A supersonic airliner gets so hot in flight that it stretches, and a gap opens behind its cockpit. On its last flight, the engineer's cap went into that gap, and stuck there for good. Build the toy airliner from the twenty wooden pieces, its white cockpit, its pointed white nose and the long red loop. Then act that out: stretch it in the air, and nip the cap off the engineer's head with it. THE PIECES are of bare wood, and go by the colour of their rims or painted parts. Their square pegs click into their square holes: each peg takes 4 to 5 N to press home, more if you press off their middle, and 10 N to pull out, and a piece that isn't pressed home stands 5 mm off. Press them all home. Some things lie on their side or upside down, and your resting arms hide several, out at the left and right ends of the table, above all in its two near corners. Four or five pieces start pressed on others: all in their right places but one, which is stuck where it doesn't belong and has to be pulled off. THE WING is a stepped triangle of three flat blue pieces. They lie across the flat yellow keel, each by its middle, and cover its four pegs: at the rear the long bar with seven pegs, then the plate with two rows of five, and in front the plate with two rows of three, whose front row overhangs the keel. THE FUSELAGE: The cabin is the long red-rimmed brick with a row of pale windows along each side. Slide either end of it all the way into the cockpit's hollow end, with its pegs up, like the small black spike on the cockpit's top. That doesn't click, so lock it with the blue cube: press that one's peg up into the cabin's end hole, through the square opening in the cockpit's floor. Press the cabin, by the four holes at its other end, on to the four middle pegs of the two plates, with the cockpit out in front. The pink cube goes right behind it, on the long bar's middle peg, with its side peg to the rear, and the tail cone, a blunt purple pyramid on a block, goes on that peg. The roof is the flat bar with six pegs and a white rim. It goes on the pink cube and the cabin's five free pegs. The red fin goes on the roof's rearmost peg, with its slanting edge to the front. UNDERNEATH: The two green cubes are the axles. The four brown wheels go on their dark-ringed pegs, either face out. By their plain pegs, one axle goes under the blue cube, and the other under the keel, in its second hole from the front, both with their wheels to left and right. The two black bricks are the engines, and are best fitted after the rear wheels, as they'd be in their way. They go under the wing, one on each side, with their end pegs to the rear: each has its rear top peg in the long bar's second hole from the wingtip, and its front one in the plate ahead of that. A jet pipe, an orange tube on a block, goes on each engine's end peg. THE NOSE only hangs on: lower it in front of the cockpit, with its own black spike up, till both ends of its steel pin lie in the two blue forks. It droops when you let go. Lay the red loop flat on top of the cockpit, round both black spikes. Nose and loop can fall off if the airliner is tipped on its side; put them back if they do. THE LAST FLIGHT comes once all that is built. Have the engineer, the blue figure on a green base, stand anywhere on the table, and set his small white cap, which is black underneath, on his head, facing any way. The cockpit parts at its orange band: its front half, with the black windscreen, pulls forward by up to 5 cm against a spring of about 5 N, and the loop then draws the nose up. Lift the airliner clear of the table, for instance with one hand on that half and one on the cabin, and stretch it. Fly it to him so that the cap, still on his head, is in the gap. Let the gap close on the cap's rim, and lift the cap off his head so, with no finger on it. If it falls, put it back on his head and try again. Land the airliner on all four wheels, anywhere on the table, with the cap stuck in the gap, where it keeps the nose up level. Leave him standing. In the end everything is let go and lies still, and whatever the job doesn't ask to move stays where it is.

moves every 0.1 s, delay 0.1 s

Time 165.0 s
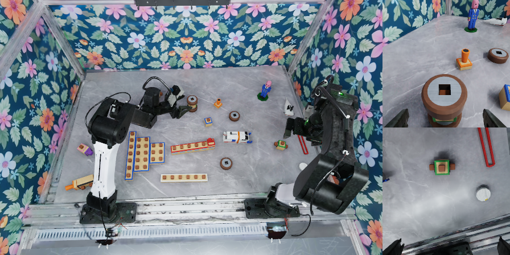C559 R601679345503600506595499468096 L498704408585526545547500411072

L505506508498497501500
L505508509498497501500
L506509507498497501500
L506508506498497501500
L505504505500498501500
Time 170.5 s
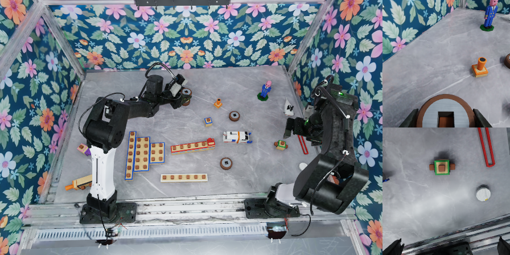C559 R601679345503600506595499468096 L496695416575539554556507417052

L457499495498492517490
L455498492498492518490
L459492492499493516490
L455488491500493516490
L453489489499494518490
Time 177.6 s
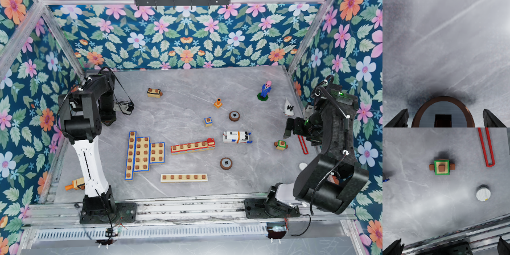C559 R601679345503600506595499468096 L402718394473596495527503404072

hold
hold
hold
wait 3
L500500498
L500500498
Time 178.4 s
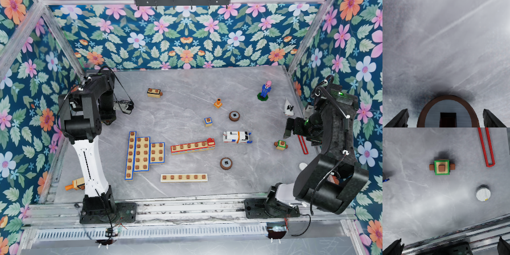C559 R601679345503600506595499468096 L402717394473596496527504404072

hold
hold
hold
R501503502499502499460 L502488502502500500500
R502506503499505499460 L505476506505499500500
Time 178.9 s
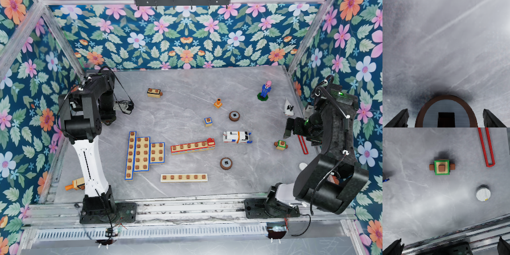C559 R601679345503600506595499468087 L402717394473596496527503404072

R502509505498510499477 L507467505505499500500
R502512507498515498500 L508461504505499500500
R501515508498519498500 L517455499505500499500
R501515508498522498500 L525449494506501497500
R502512507498519498500 L524453492506500496500
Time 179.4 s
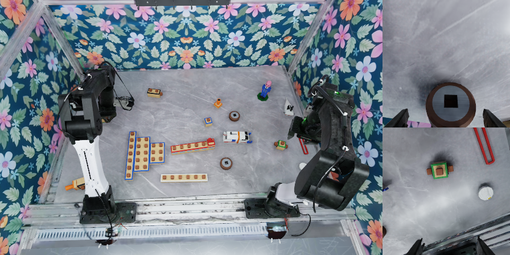C559 R601682347504600504590498456055 L404711395473596496527504404072

R503512507499519497500 L528458486506500495500
R502512506499519497500 L530465480506500494500
R502512506499519497500 L533470474504501493500
R502512506499520497500 L537471472506501492500
R502513506499521496500 L538472475508501491500
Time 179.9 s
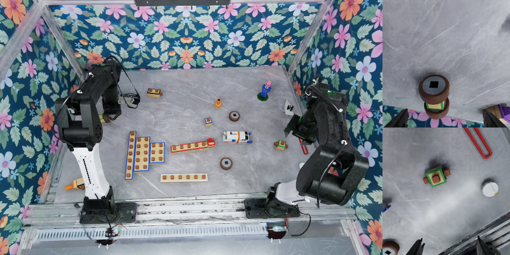C559 R601685349506600501578496437055 L415699390477597501525507403072

R502513506499520496500 L537473477510501491500
R502513506499520496500 L536474478511501490500
R502513506499520496500 L535477476510501490500
R502513505499520496500 L535479473509501489500
R502510503499515496500 L526484482508500491500
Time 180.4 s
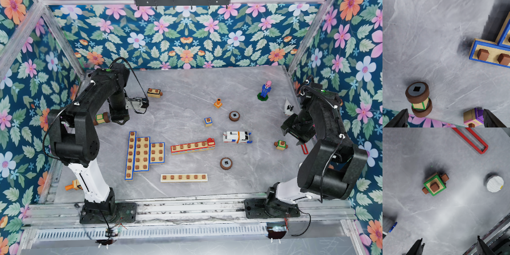C559 R600689351509600499562494422055 L429692379485599508522511403072

R503510503499516496500 L527486482507500491500
R503511504500517495500 L530488480507501490500
R502512504499518495500 L533490476507501490500
R502513505499519495500 L540490478507502489500
R503513505500520495500 L543491484507501488500
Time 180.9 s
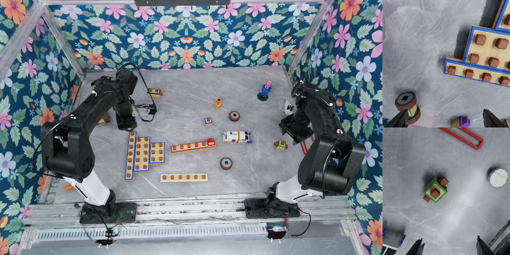C559 R600692353511599498545493411055 L440689369493599512519513403072

R503513505500519494500 L542495489506500488500
R503512504500519494500 L543500493504500489500
R503512504500519494500 L545502496503499490500
R504512504500519494500 L548503499503499490500
R504510502500515495500 L537504501502499492500
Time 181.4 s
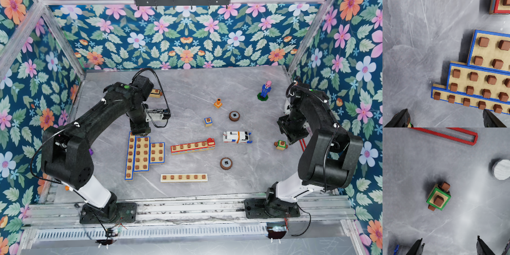C559 R600695356514599496525493403055 L456689365502599515517514402072

R504510502500515495500 L537506500501499492500
R504510502500515494500 L540504499501499491500
R503512502500517494500 L547503497502499490500
R503511501499513494500 L540501498502500491500
R503511501499514494500 L539500496502499491500
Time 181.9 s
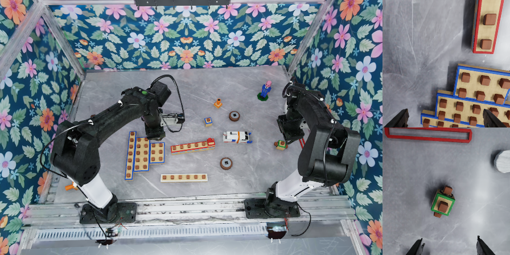C559 R600698358517599496507495400055 L470693362507599512515511402072

R503511501500515494500 L541499494501499491500
R503512502500517493500 L547500491501499490500
R503510500500513494500 L539499493501500491500
R504510500500513494500 L537500490500499491500
R504511500500514494500 L538499488500499491500
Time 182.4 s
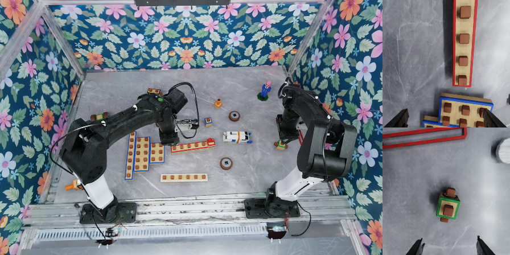C559 R600701360519598495491497400055 L483696357512599510513509401072

R504513501500515494500 L544500485500499490500
R503512500499512494500 L537499488500500491500
R504510498499510495500 L536499487499500491500
R505509497499509495500 L537499485499499491500
R505510496499508496500 L542500480499500490500
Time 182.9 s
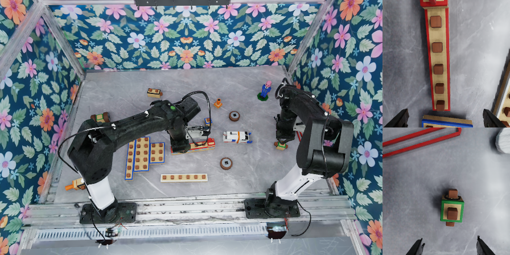C559 R600704361521598495477500403055 L494698351516598508512506401072

R504509496499506496500 L535499483499500491500
R505510495498504496500 L536499484499500491500
R505510495498503497500 L538499485498499492500
R506511495498503497500 L543500483498499492500
R506511495497502497500 L549501482497500493500
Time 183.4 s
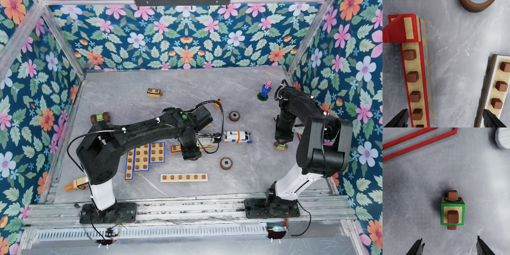C559 R600706361521598495471501404055 L506700343520598505511502401072

R505510495497502497500 L549502483497500494500
R505508495497501497500 L543502489497499495500
R505507495497501497500 L541504494499498497500
R505506495497501497500 L540506499501497498500
R505506494497501497500 L539506502502497498500
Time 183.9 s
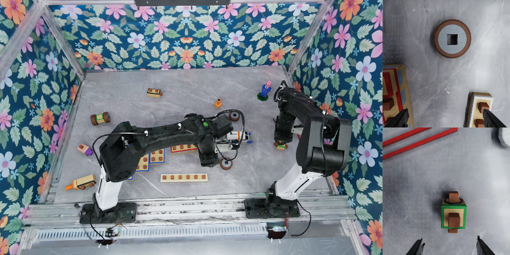C559 R600707361521598495471502404055 L523703338522597502509499400072

R505505494497501497500 L525504502502498498500
R504505494497501497500 L519503502502498498500
R504504494497501497500 L518502503502498497500
R504504494497501497500 L522502503502499496500
R505504494497501497500 L521504501502499496500
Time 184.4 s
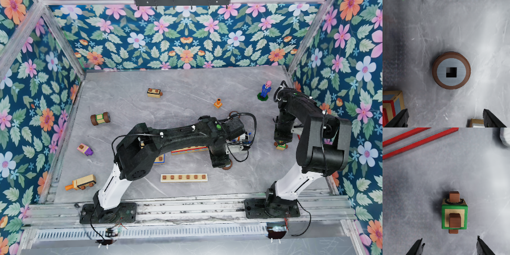C559 R600708361521598495471502404055 L532706338523597503511500401072

R505504494497501497500 L519503501502499496500
R505504494497501497500 L515499502503499495500
R504504493497501497500 L512499503502500496500
R504504493497501497500 L508500502501500496500
R504504494497501497500 L506503502501500497500
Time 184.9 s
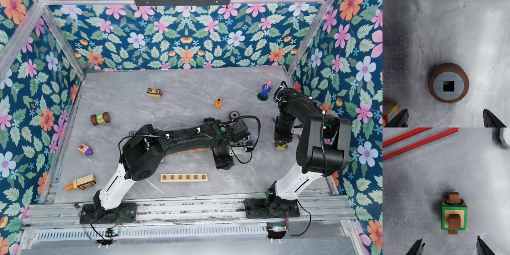C559 R600708361522597495471502404055 L535709338523597503511500401072

R504503496497501497500 L506503502
R504503496498501498500 L506505501
R503503496498501498500 L506506501
R503502497498501498500 L505506501
R503502496498501498500 L504506501
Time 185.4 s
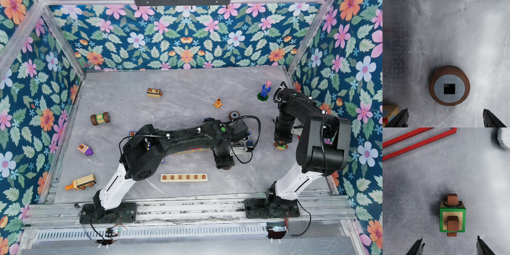C559 R601708361522597494471501404055 L536709338523597503511501401072

R503502496498501498500 L504505500
R503502496498500498500 L504504500
R503502496498500498500 L503504500
R503502496498500498500 L503504500
R503502496498500498500 L503504500
R503502496498501498500 L503504500
R503502497 L503504500
R502501498 L503503500
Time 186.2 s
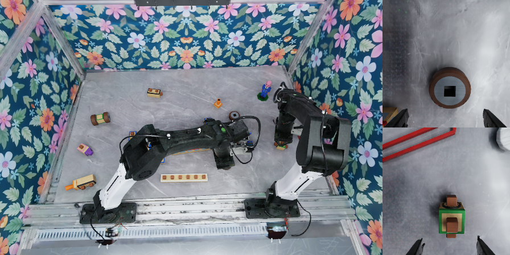C559 R601709360523597494471501404055 L536710338524597503511501401072

R501501498 L503501500
R501501498 L502500500
R501501498
R501501498
R501501498
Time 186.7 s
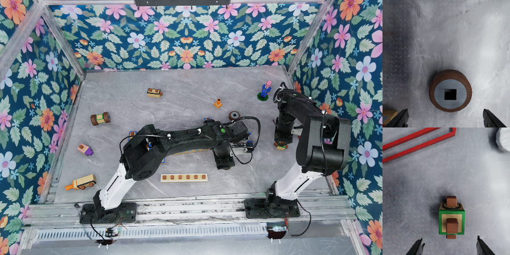C559 R601709360524597494471501404055 L537711339525597504511501401072

R501501498
hold
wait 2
R496499499501500501500 L502509497499500501500
R492498500503500501500 L503518494500499501500
R495507497501500502500 L504522494
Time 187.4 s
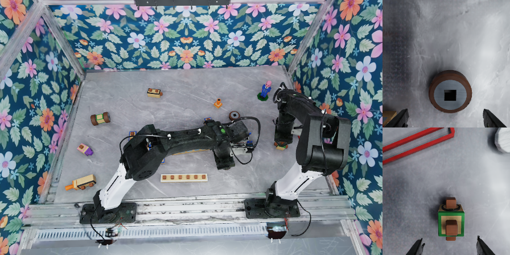C559 R601709360524597493470500405055 L537711338525597504511501401072

R499513497500499502500 L503522496
R501515500500499502500 L504515501
R501512503 L504507504
R501512504 L504502505
R502511504502498502500 L503500505501500499500
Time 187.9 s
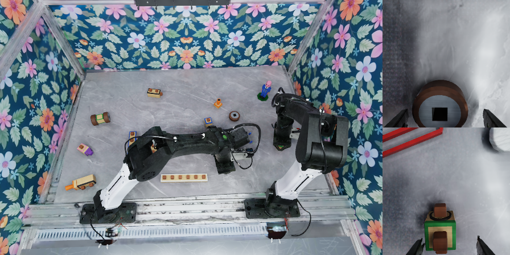C559 R601714357523597490469497405055 L538718336524597503511500401072

R502510504502498502500 L503500505
R502507505502498501500 L504502505
R502504507503498500500 L504504505
R502505506503498500500 L504504505
R502506505502498500500 L505503505
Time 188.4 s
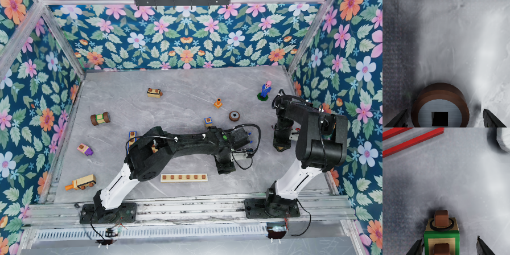C559 R602717357524597490468498405055 L538719336524597503512500401072

R502506503 L504501505
R502505504 L504501505
R502504503 L504500505
R502503503 L503500505
R502502503 L503500505
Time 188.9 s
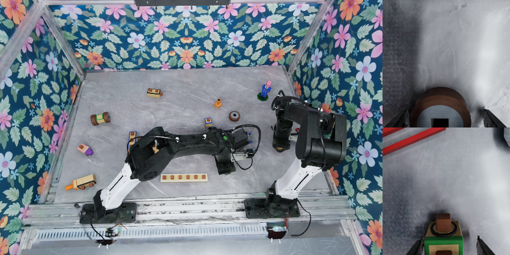C559 R602719358524597491468499405055 L539720336524597503512500401072

R502501503 L503499505
R501501503 L503499505
R501501503 L503499505
R501501502 L503498505
R501501502 L503498505
R501501502 L503498504
R501500503 L503497504
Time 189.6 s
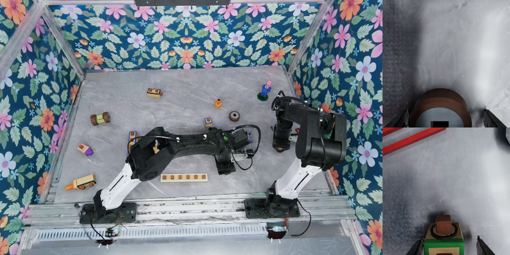C559 R603719358524597491468499405055 L539721336524597503511500401072

R501500502 L503497505
R501500502 L503497505
L503497505
L503497504
L503497504
L502497503
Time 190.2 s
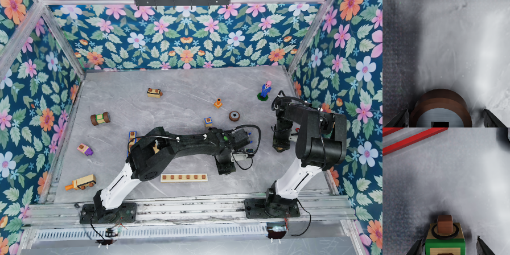C559 R603719358524597491469499405055 L539720337524597503511500401072

L502498503
L502498503
L502498503
L502498503
L502498504
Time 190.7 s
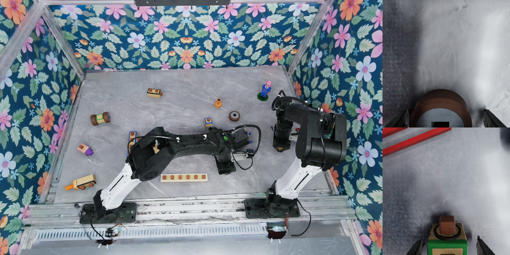C559 R603719358524597492470500405055 L539720337524597503512500401072

L501498503
L500499502
hold
hold
R500500500500500500460 L500500501500500499460
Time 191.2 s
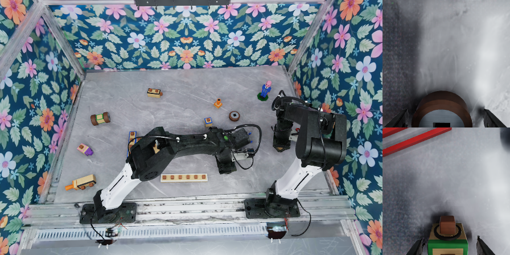C559 R603719358524597492470500405055 L540720337525597503512500401072

R500500500500500500460 L500500501500500499460
R500500500500500500465 L500500500500500500460
R499500500500500500469 L499500499500500500460
R499500500500500500470 L499500499500500500460
R499500500500500500470 L498501499500500500460
